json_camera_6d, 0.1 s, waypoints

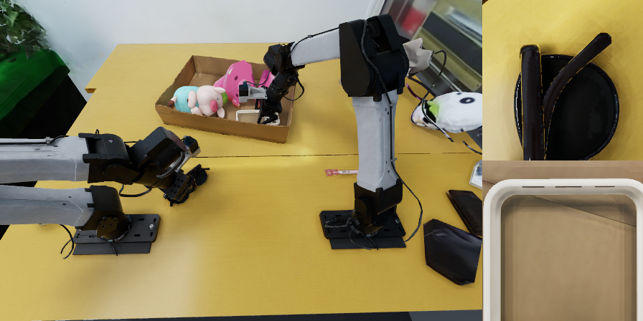R 63 -158 774, -43 55 72, -5 -81 59, 74. L -157 61 609, 28 24 93, 79 49 -37, 61. Camera 551, 0 -60 -80
{"right": {"position": [0.063, -0.158, 0.774], "rotation": [-0.903, -0.215, -0.371, -0.049, -0.808, 0.587], "gripper": 0.074}, "left": {"position": [-0.157, 0.061, 0.609], "rotation": [0.537, -0.842, 0.050, 0.794, 0.485, -0.365], "gripper": 0.061}}

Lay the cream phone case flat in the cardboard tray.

{"right": {"position": [0.067, -0.143, 0.785], "rotation": [-0.910, -0.218, -0.353, -0.050, -0.786, 0.616], "gripper": 0.088}, "left": {"position": [-0.156, 0.066, 0.615], "rotation": [0.544, -0.838, 0.048, 0.788, 0.489, -0.375], "gripper": 0.062}}
